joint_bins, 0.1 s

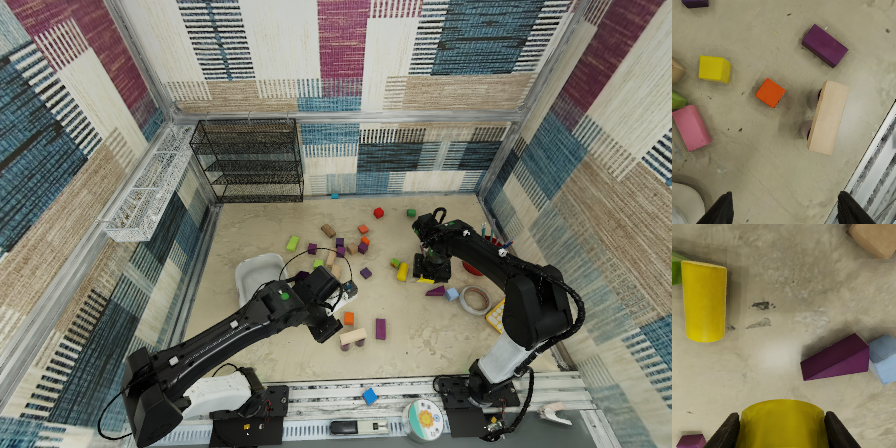R joints 19 97 74 -64 3 31, 299 -214 91, 3 -3 -100, -23 -97 2, 52. L joints -52 67 58 -57 3 8, 157 88 159, 19 -35 -92, -87 -49 0, 61. Camera -119 76 889, 63 -2 -78, -4 -100 -1

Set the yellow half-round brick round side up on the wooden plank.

140 119 119 135 135 134 29 135 122 127 124 127 127 169
